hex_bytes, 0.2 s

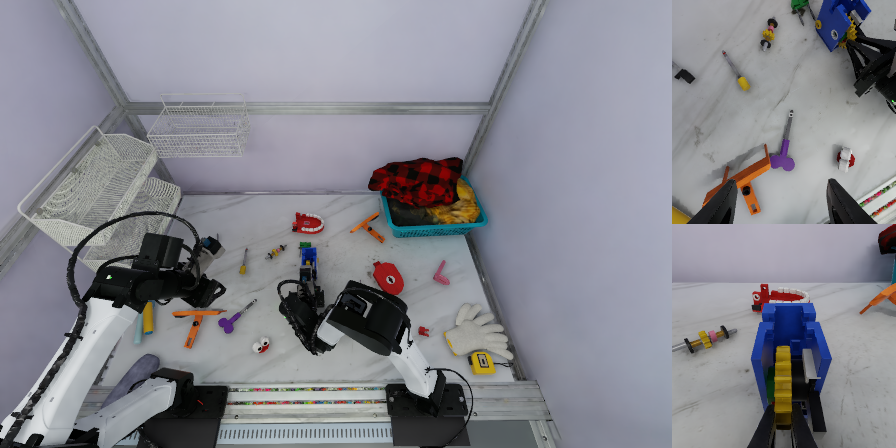R -84 828 432, -4 26 97, 100 0 4, 11. L -305 664 328, 25 87 42, 87 0 -50, 61. Camera 883, 0 79 62, 100 -1 0

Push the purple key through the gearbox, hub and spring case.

800800800800800800FFF77F8139617D374884B95D
